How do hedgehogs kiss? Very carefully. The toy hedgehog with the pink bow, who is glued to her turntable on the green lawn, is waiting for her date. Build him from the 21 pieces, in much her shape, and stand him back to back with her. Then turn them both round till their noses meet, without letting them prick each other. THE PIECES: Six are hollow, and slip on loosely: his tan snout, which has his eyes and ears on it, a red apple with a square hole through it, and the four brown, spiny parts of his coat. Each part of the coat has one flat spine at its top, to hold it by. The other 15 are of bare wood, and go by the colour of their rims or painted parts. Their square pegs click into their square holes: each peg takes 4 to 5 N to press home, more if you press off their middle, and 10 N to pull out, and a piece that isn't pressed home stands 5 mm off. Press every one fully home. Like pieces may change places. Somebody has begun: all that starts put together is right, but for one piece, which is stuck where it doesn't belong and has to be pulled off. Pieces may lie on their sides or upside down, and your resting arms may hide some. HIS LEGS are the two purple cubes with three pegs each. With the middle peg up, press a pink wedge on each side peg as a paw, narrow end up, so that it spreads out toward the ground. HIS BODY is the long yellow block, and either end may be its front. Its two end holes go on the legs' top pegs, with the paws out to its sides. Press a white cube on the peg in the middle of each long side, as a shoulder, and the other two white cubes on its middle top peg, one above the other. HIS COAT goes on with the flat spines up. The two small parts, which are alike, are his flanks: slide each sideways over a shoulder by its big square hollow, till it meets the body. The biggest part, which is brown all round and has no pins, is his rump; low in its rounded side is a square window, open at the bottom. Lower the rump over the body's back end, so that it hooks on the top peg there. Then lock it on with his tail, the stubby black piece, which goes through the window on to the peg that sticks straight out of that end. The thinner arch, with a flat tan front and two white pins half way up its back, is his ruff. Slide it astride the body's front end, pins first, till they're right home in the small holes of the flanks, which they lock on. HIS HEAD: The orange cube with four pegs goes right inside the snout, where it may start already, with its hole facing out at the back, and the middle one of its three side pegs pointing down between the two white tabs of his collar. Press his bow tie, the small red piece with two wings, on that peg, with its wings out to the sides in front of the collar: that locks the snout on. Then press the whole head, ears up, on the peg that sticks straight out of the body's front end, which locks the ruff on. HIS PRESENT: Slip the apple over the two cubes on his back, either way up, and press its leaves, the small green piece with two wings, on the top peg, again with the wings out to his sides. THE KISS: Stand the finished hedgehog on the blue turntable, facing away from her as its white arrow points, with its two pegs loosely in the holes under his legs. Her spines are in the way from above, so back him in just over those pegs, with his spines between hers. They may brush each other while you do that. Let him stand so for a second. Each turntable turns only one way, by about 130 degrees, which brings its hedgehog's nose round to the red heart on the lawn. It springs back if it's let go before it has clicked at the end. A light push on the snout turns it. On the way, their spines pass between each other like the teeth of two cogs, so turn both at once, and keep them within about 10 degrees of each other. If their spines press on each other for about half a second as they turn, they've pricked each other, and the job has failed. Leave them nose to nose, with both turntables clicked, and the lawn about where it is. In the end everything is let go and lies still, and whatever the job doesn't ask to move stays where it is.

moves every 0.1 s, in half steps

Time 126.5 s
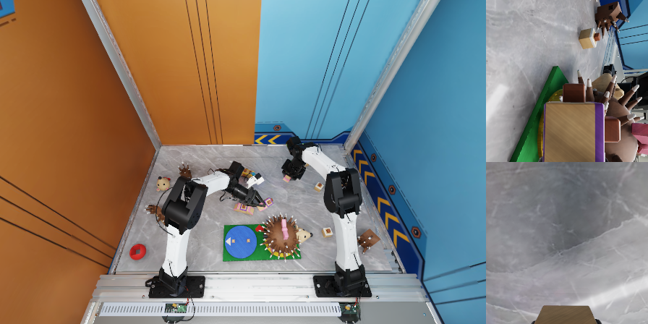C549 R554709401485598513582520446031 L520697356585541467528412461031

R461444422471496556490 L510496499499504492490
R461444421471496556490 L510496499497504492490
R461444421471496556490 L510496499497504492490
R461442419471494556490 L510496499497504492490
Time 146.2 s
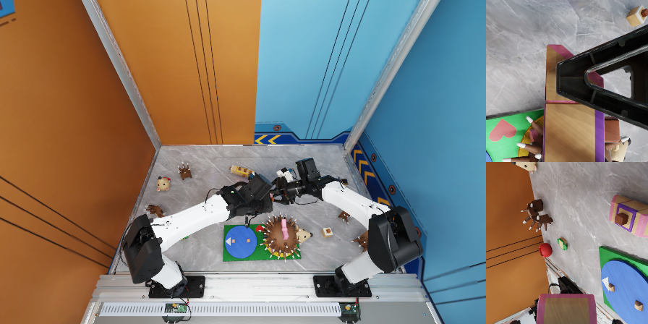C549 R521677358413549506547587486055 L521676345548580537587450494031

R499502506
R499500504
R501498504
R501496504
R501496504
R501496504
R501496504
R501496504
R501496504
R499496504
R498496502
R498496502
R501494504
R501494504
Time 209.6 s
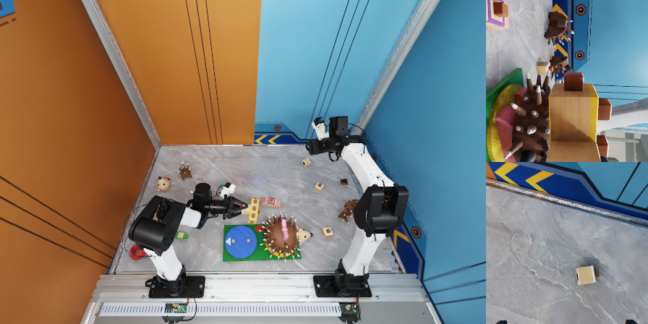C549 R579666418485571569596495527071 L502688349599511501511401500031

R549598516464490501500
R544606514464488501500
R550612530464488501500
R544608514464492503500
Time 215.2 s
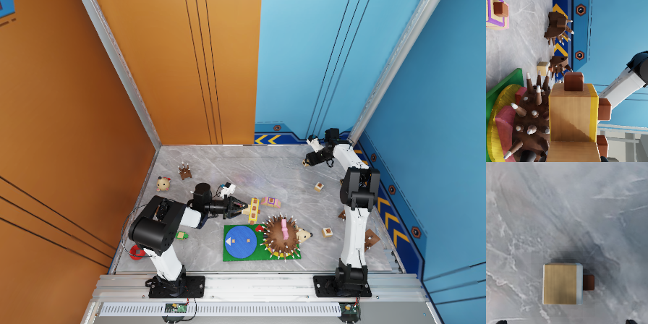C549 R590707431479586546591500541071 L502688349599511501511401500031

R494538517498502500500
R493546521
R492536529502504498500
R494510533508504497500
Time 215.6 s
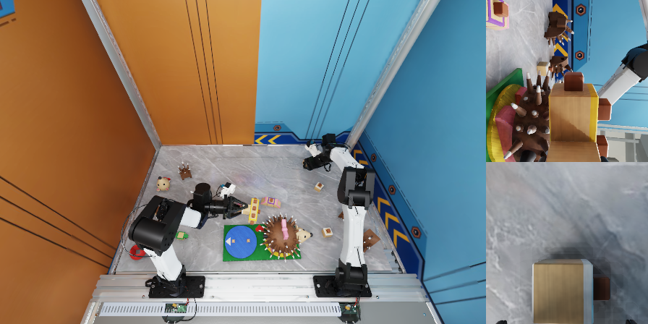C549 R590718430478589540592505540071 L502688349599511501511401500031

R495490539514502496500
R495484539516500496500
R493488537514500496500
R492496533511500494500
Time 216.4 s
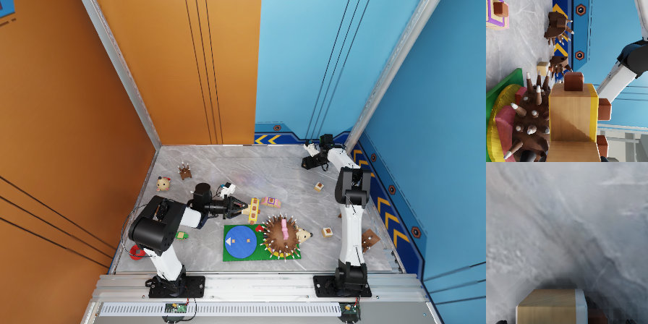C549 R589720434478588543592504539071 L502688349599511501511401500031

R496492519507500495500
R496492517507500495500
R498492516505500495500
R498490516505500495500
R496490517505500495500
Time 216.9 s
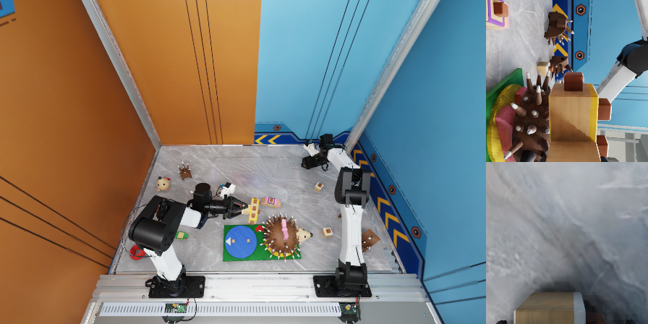C549 R589721435478587544592503539071 L502688349599511501511401500031

R496492515505500495500
R498490512505500495500
R498492512505500495500
R496492513505500495500
R496492513505500495500
R498492512505500495500
R496492513505500495500
R496490513505500495500
R498492512505500495500
R496492513505500495500
R496492513505500495500
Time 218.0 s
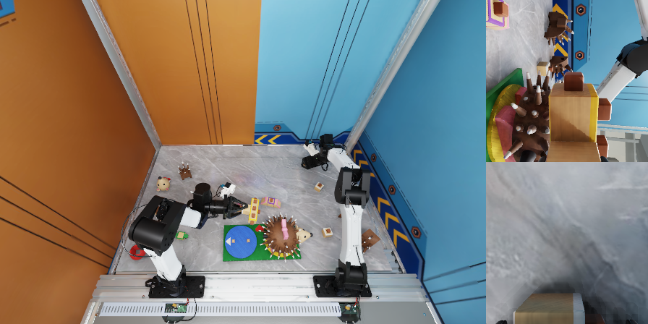C549 R589721435478587544592503539071 L502688349599511501511401500031

R498492512505500495500
R498490512505500495500
R498492512505500495500
R496492513505500495500
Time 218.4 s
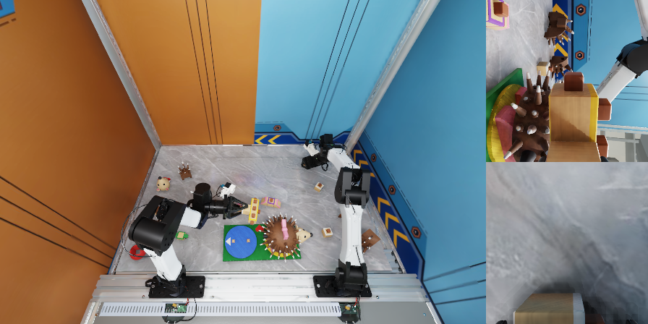C549 R589721435478587544592503539071 L502688349599511501511401500031

R496492513505500495500
R498492512505500495500
R498492512505500495500
R496492513505500495500
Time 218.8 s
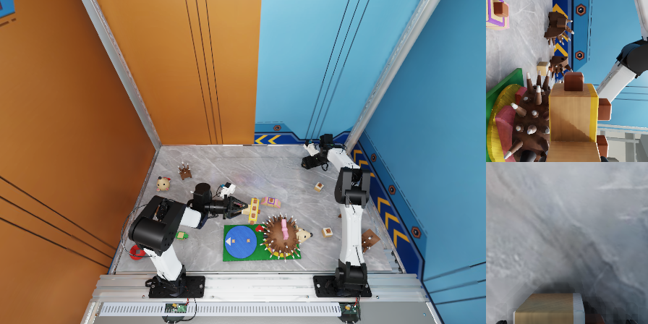C549 R589721435478587544592503539071 L502688349599511501511401500031

R498492512505500495500
R498492512505500495500
R494490513505500495500
R492488513505500495500
R492490513505500495500
R492488513505500495500
R492488513505500495500
R494488513505498495500
R494490513505498495500
R494490513505498495500
R494488513505498495500
R494488513505498495500
R494490513505498495500
R494490513505498495500
R494488513505498495500
R494488513505498495500
R494488513505498495500
R494488513505498495500
R494488513505498495500
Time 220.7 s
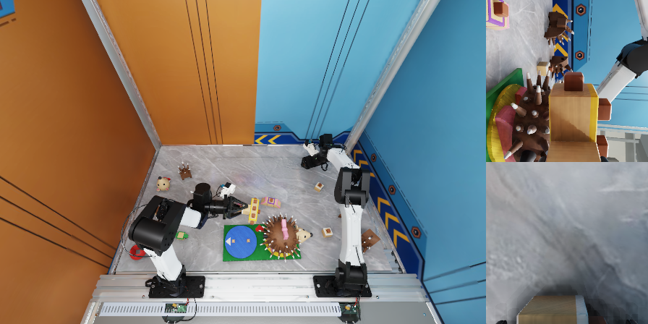C549 R588720435478587544592503539071 L502688349599511501511401500031

R496490513505500495500
R499492510
R503496508
R505494507
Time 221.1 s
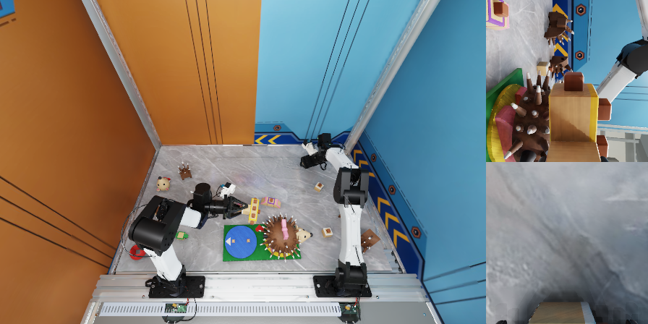C549 R587720436479587545592502539071 L502688349599511501511401500031

R505494507
R505496505
R505496505
R503496506
R503496506
R503496506
R503496506
R503496506
R503496506
R503496506502500498460
R503496506502500500460
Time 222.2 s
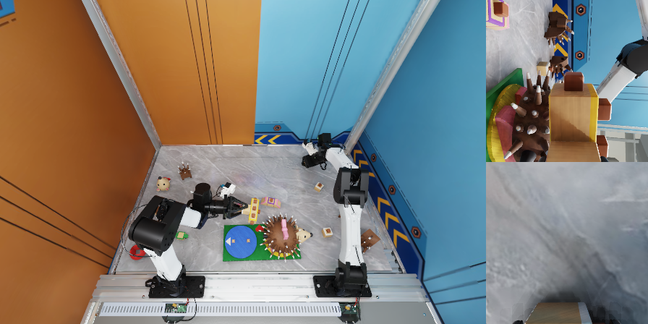C549 R587719436480587545592501539047 L502688349599511501511401500031

R503496504502500500460
R502498500500500500460
R500498500500500500460
R502498500500500500460
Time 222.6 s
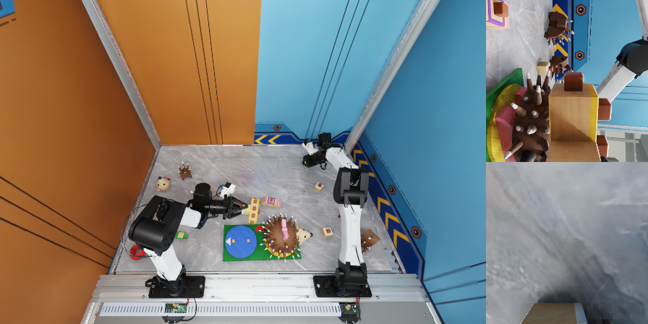C549 R587719436480587545592501539043 L502688349599511501511401500031

R499464494
R498428488496500501490
R491412467496510501490
R485406448500520500490
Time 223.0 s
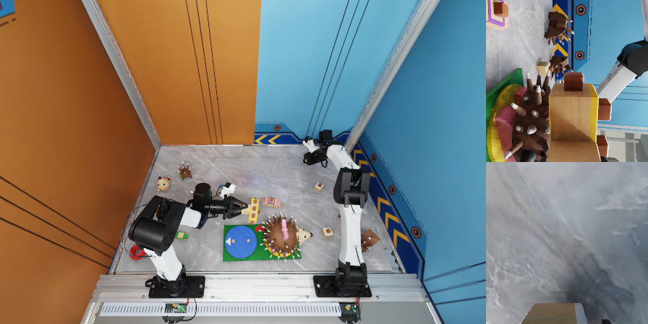C549 R587714434481588544593502537043 L502688349599511501511401500031

R475436419498526500490
R473444417506530499490
R478446442514528500490
R483454448516530500490
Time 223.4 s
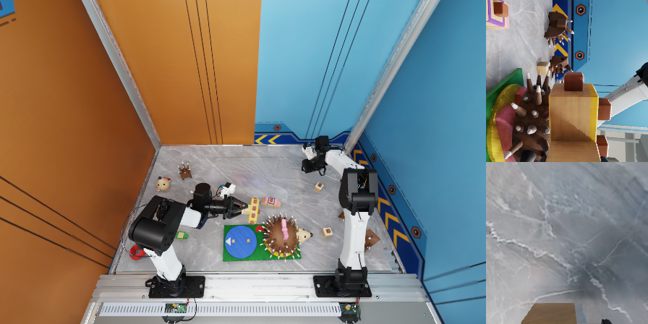C549 R581712418486591540596503527043 L502688349599511501511401500031

R485458450518534500490
R484462444516534500490
R482458442516532500490
R482454442518534500490
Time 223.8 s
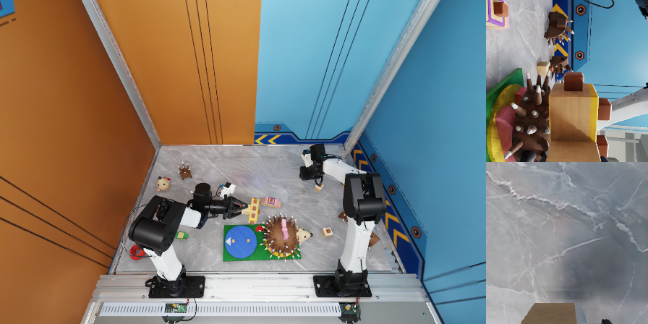C549 R577712406492590542599502514043 L502688349599511501511401500031

R483456438516534500490
R485460433516536500490
R485464431514536500490
R486468429512536498490
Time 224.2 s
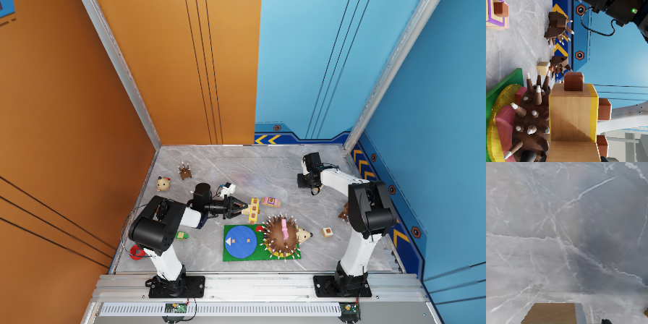C549 R572711393499590544600501501043 L502688349599511501511401500031

R486472427512536498490
R488474425512536498490
R492478424512536498490
R501478451510530499490
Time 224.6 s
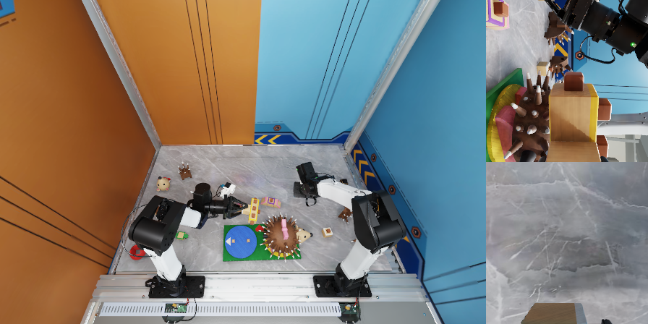C549 R568710382505589545599500490043 L502688349599511501511401500031

R507492463510530499490
R510504468508528499490
R511514460506526499490
R504506467508522499490
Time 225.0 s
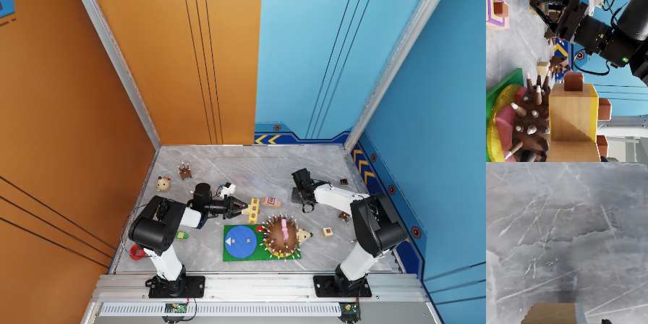C549 R566714375511589543598499478043 L502688349599511501511401500031

R506494481512518498490
R509492495512514498490
R512494500512510498490
R514498500510508499490
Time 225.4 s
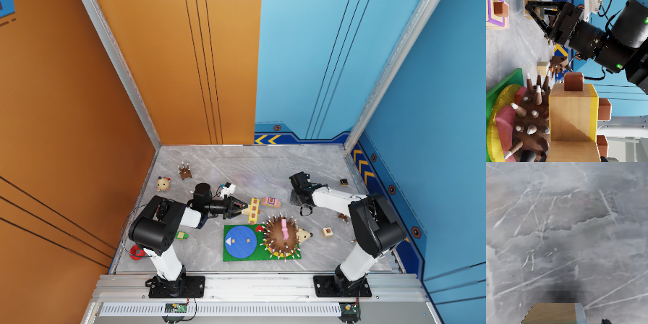C549 R566715374512589544597500474043 L502688349599511501511401500031

R514504498508506499490
R514508498506506497490
R512508498506504497490
R514506498506504497490
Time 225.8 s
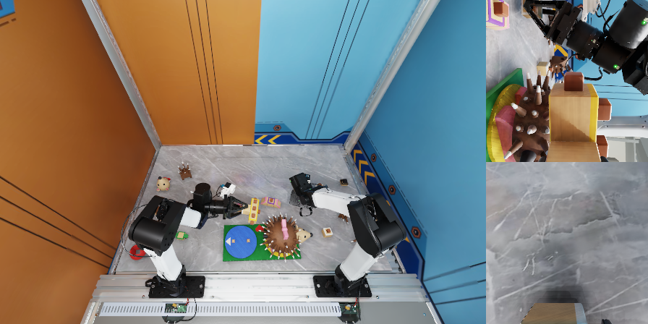C549 R565716374512588546596501473043 L502688349599511501511401500031

R513506494503504495490
R513504494503504495490
R514502496501504496490
R513502494501504496490
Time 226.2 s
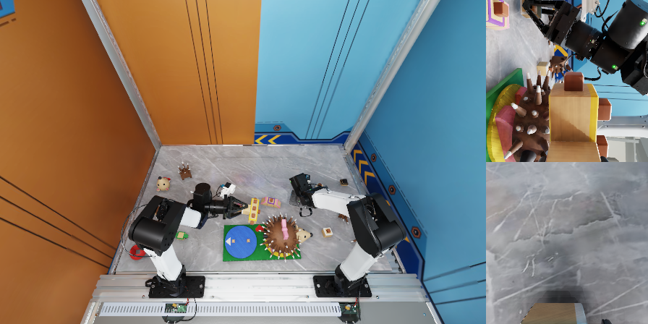C549 R565716374512588547596502473043 L502688349599511501511401500031

R513502492501504496490
R513502494501504496490
R513502494501504496490
R515502494501504496490
R513502494501504496490
R513500494501504496490
R513500494501504496490
R513500494501504496490
R515506494503504495490
R516512496503506495490
R514514496504504497490
R512514498
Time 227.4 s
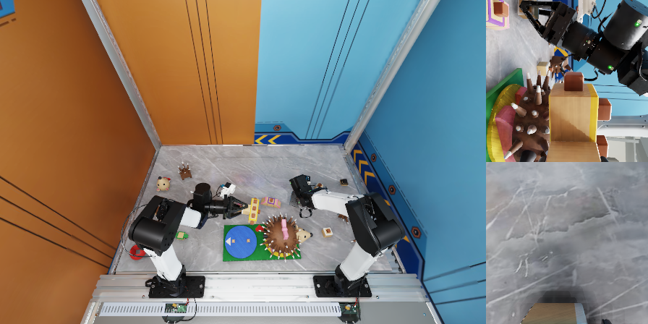C549 R566718374513587547596501472043 L502688349599511501511401500031

R512514500
R510510501
R510506499
R510504497
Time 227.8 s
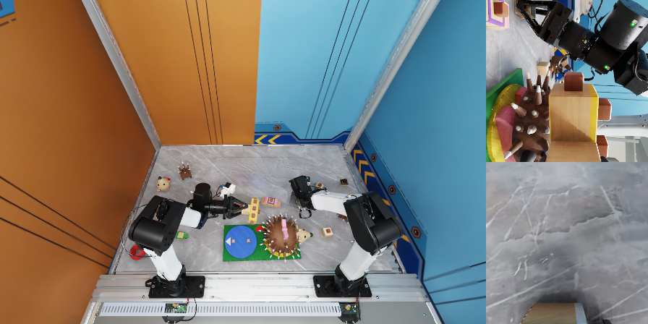C549 R566719374512587548596502472043 L502688349599511501511401500031

R510502497
R509502495
R509502495
R509502495
R511502494
R511502494
R511502494
R509502495
R509502495
R509502495
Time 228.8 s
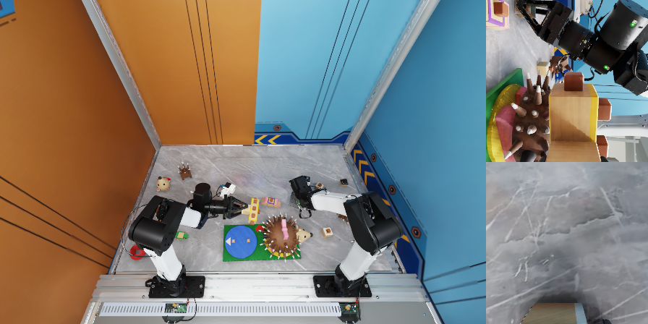C549 R566719374512587548596502472043 L502688349599511501511401500031

R509502495499502496526
R509502495499502496526
R509502495500502498523
R507502495
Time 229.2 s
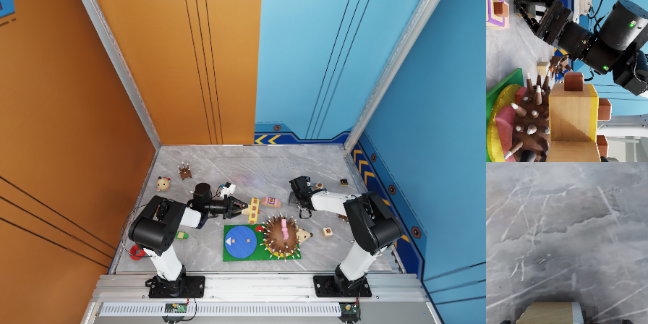C549 R566720374513587548596501472067 L502688349599511501511401500031

R505500495
R506498499
R492462487502500500500
R480428474502496502500
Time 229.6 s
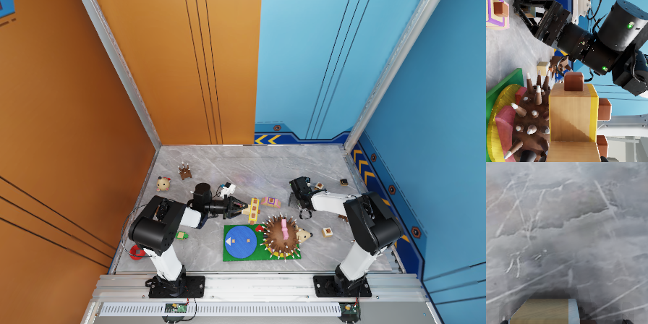C549 R567720373513587547596501472067 L502688349599511501511401500031

R482416468504486501500
R484414474506476503500
R494440483504466501500
R497468480500454500500
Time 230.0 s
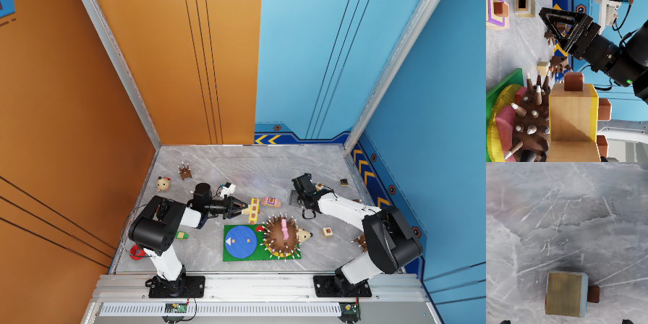C549 R564707370507585553598503482067 L502688349599511501511401500031

R504488481500448500500
R509494489502444502500
R505488503507442505500
R500482512511438507500
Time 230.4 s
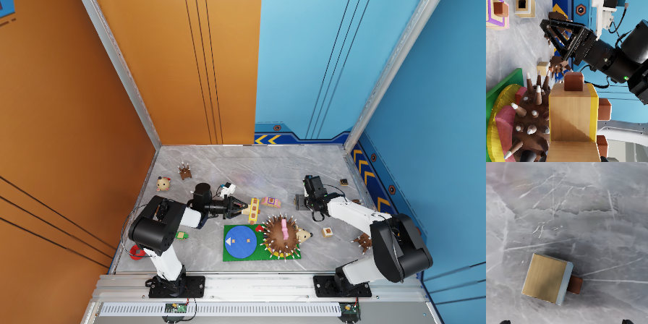C549 R568709368497586551600502503067 L502688349599511501511401500031

R496480513513436506500
R493476509513434506500
R489474508513432508500
R489474508515432508500
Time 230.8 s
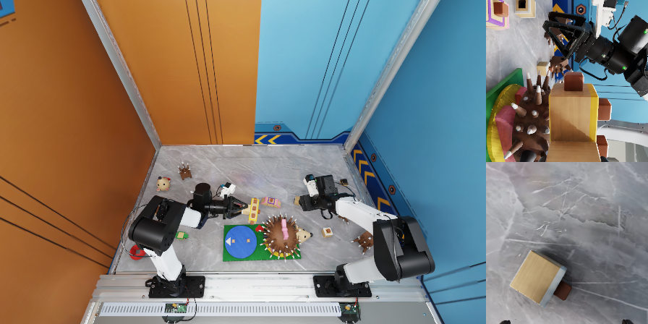C549 R572709369483585549596503528067 L502688349599511501511401500031

R489472506515432508500
R489472506515432508500
R489474508513432508500
R489476508511432509500
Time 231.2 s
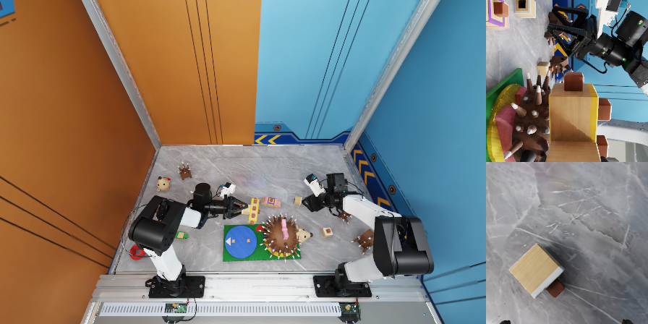C549 R574707370471583547587503549067 L502688349599511501511401500031

R488476504511432509500
R488476498510432511500
R489476495510432511495
R491478493508434511495
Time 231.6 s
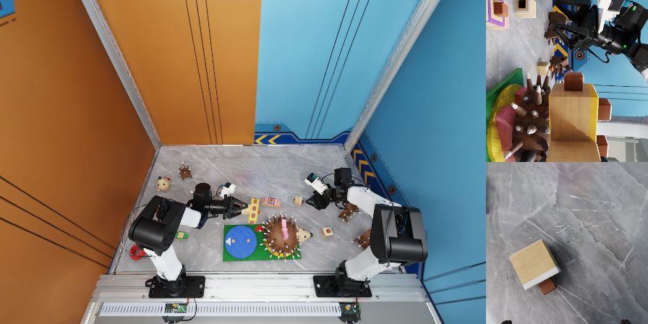C549 R576706372457582538568501573064 L502688349599511501511401500031

R488482489508434513500
R486484488508434513500
R478490485506436513500
R472492484506436515500
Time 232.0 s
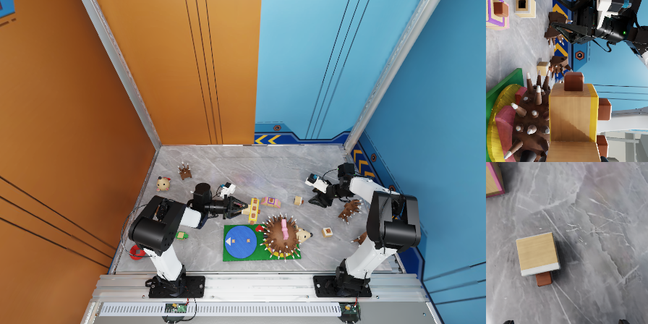C549 R577707374447581527545499589063 L502688349599511501511401500031

R465494482504452516500
R467494482502468516500
R468492484502482514500
R468492490500488514500
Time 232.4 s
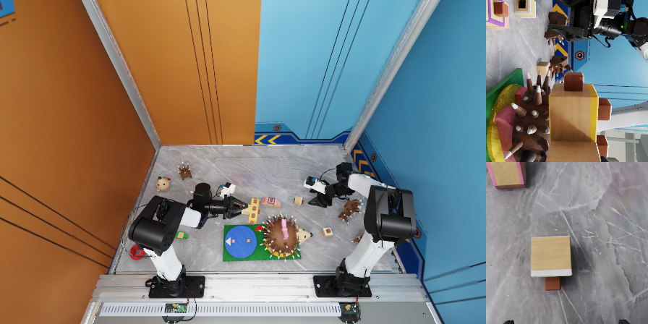C549 R576709373443580521532498595063 L502688349599511501511401500031

R469498492500490514500
R469498494498492514500
R473496494498494512500
R477492491498494512500
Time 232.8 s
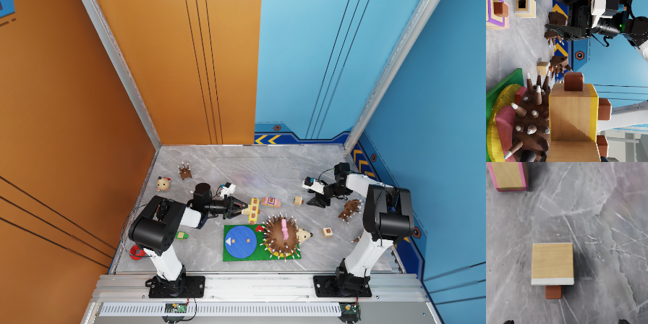C549 R574710373443580520530498595063 L502688349599511501511401500031

R479490491498496512500
R481490491498496512500
R481490491498496512500
R480490489498496512500
R480490489498496512500
R480490489498496512500
R480490489496496513500
R480490487496496513500
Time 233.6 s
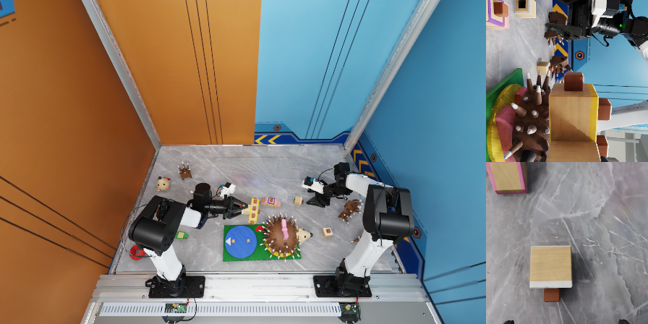C549 R574709374442579520530497595063 L502688349599511501511401500031

R482492486496496513500
R484492488495496511500
R484494488495496511500
R486494488495496509500
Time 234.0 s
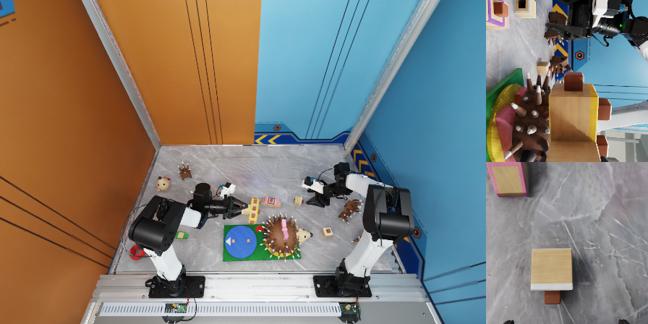C549 R574709374441579520529497596063 L502688349599511501511401500031

R486494488495496509500
R486494488495496509500
R486494488495496509500
R486494488495496509500
R486494490497498508500
R491496493499498506500
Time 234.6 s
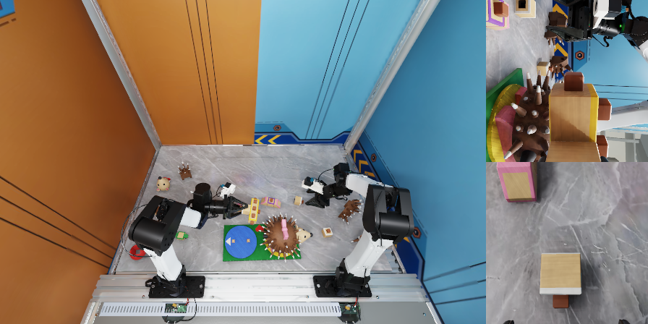C549 R572709373439577518528500596063 L502688349599511501511401500031

R494496497
R497498496
hold
hold
R484516502
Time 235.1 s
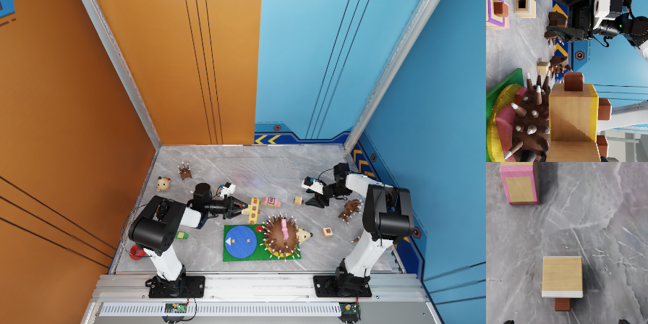C549 R572709372438577518528500596063 L502688349599511501511401500031

R472530504
R465540507
R471538510498504500500
R482528515500508500500
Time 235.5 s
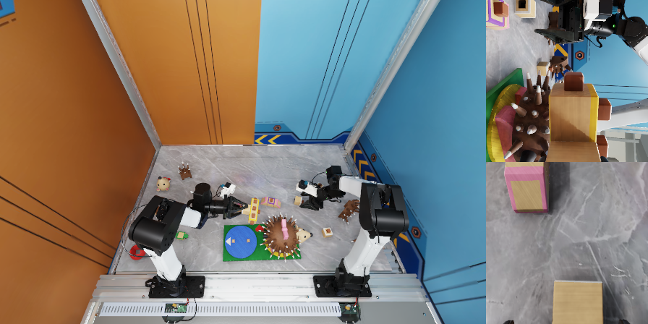C549 R567714371437576515525502597063 L502688349599511501511401500031

R488520518502508500500
R490518515502508500500
R492518515502506500500
R491520511502506498500
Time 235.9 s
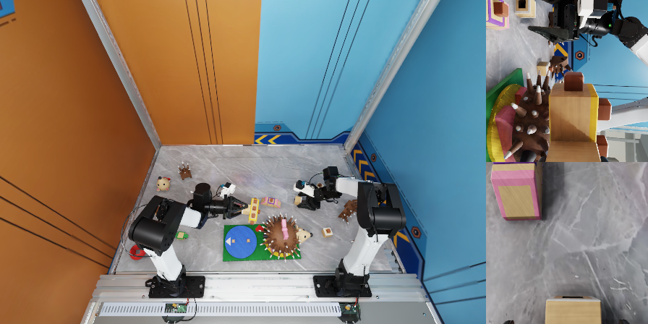C549 R564716373437576516526501596063 L502688349599511501511401500031

R491520511
R491520509
R497516510
R503512510502506498500
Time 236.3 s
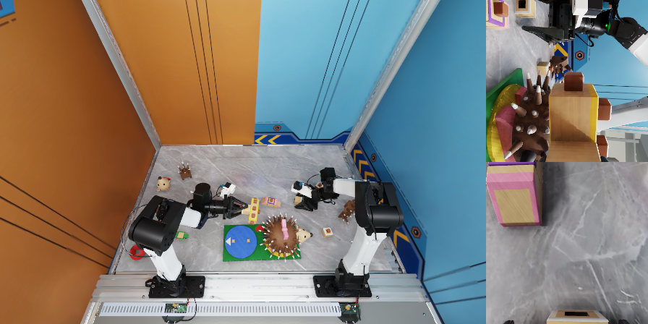C549 R562718373437576516526502596063 L502688349599511501511401500031

R505508509502506498500
R505506507
R507506505
R506506503
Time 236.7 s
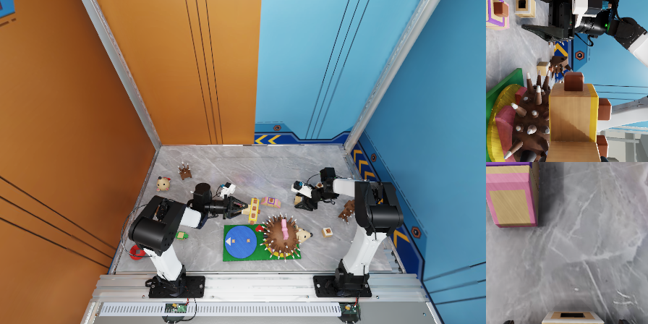C549 R562718374437576517527501596063 L502688349599511501511401500031

R506506503
R506506503
R505506505
R507506505
R505504505
R506504503
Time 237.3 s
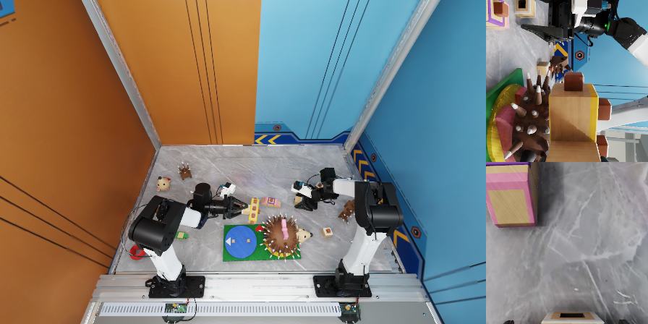C549 R562719374437575517527501596063 L502688349599511501511401500031

R506504503
R505504503
R509506505
R511504509
R511504507
R509504507
R507502509
R507502509
R507502509
R507502509
R507502509
R507500509
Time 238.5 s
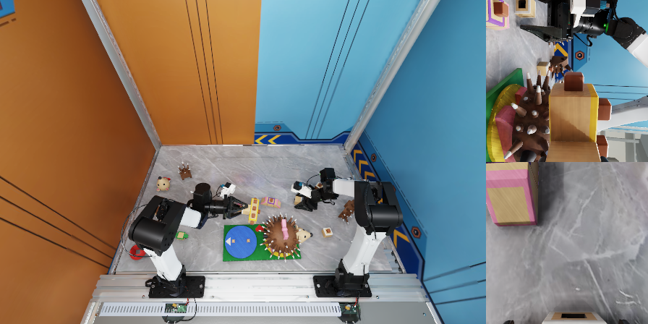C549 R562719373437576517527502596063 L502688349599511501511401500031

R507500507
R507498507
R507498507
R507498507
R507498507
R505498507
R505498507
R503498508
